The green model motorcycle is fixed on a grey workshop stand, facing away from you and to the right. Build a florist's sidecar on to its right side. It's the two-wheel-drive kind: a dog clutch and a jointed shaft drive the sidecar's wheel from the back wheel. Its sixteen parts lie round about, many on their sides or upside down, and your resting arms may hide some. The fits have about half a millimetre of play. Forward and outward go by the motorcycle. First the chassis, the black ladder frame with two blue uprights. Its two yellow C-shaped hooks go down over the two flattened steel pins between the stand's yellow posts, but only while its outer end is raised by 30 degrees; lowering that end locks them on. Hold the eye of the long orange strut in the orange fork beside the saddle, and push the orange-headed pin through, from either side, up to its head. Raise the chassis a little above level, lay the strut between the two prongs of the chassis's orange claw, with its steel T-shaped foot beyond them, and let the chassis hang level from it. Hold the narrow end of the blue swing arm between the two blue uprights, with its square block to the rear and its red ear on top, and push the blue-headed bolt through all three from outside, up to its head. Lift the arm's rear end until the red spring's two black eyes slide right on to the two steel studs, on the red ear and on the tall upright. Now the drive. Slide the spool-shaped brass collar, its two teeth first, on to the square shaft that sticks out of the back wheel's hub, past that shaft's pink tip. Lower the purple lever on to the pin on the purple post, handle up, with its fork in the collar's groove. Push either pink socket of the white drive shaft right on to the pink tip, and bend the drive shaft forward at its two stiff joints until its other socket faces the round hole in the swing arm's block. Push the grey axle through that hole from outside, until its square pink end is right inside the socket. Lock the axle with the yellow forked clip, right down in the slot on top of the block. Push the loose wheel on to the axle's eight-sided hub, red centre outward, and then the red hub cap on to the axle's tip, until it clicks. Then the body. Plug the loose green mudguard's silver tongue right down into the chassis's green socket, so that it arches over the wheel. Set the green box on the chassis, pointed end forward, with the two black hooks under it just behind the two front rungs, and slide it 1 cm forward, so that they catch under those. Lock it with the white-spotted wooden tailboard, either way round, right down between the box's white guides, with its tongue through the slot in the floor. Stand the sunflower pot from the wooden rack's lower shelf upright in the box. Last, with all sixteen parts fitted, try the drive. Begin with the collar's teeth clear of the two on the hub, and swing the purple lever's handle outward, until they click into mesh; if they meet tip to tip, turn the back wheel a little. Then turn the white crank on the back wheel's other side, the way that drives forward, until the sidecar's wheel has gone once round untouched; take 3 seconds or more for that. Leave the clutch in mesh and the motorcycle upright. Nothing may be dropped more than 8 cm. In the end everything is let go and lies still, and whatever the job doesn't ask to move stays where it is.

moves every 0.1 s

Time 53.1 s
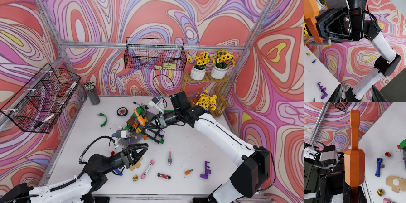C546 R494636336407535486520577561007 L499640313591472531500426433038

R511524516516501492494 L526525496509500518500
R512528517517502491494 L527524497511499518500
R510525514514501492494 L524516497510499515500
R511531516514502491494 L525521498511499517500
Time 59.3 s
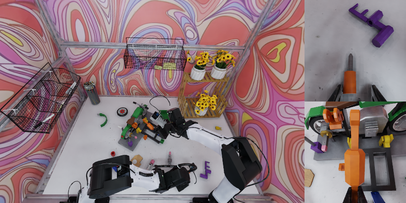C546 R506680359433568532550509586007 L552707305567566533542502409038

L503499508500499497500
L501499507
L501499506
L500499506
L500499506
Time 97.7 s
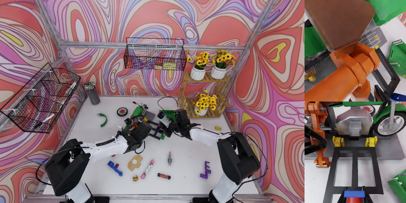C546 R512684367428558538547500588018 L486686362505567574579452539046

L501498501
L501498501
hold
hold
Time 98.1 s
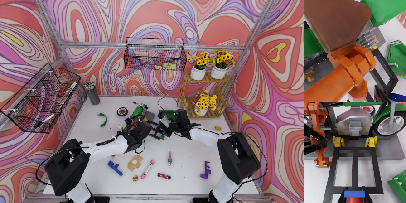C546 R512684367428558538547500588018 L487685362505567574578451539046

R500499502502499502490 L497498494
R499498505504499505490 L495495488499498501500
R499500503504499505490 L495490484
R499500503504499505490 L495485481500499501500
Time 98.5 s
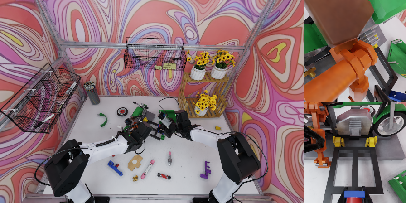C546 R512685367427556539547501588018 L487685360506568573578451539046

R498499504504500504490 L494482482
R498499504504500504490 L493483485
R497498504503500504490 L492488487
R497498504503499503490 L492491489
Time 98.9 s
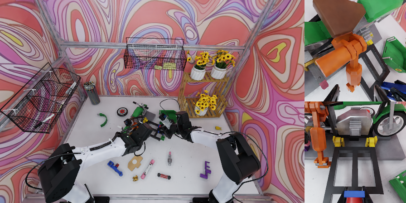C546 R513686366425554539547500588018 L487681356507567574578450538046

R498500504503499503490 L492493492
R499502503503500504490 L493492495
R500504502502500504490 L493492496
R500504503502500503490 L494492496
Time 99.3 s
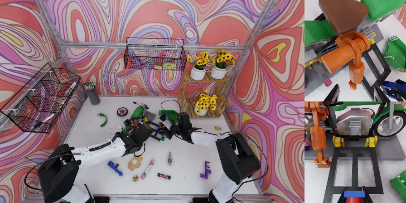C546 R513686366424552540547501588018 L487681355506568573578451539046

R499503503502499502525 L494492497
R499502503501499502525 L495492497
R498502504502500501521 L495493498
R501499515507503499500 L497496498
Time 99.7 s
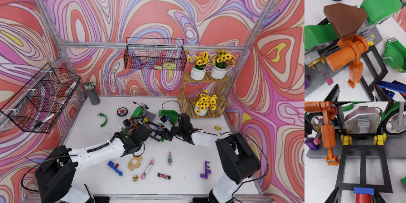C546 R512687362421551534544509590041 L486679355505567574578451539046

R502499518509505497500 L498499499
R502499518509505497500
R502498517509504497500
R502497516508504497500
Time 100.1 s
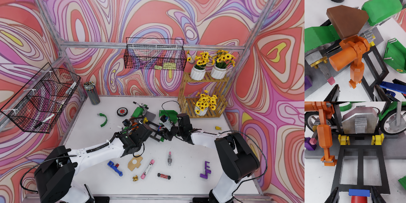C546 R512688364421550536545506589042 L485679355504567574578452540046

R502496513507503498500
R501496509505503499500
R500496506503501499500
R500497503
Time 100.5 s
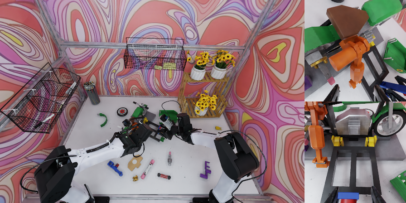C546 R513687367423550541547501588042 L485679355504567574578452540046

R499498501
hold
R500501498
R500502498
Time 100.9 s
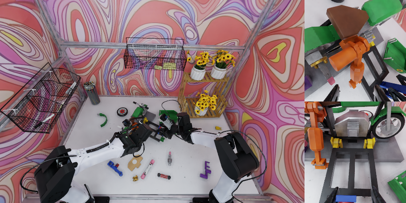C546 R513687367423550541547500588042 L485679355504567574578452540046

R500502498
R500501498
hold
hold
